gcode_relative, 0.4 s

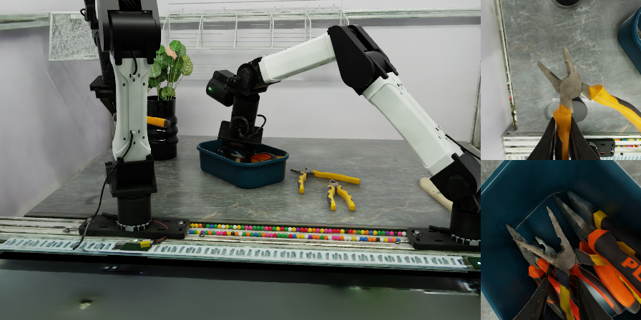R 326 142 48, 42 17 -89, 4 -99 -17, 35. L 234 396 168, 24 1 -97, -1 -100 -1, 18. Camera -854 29 394, 96 8 -28, 9 -100 0

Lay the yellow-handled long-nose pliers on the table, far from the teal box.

T1 G91 G1 X-0.4 Y0.5 Z0.2 A0.0 B0.0 C0.0 S33.9
T2 G91 G1 X0.0 Y0.0 Z0.0 A0.0 B0.0 C0.0 S0.0
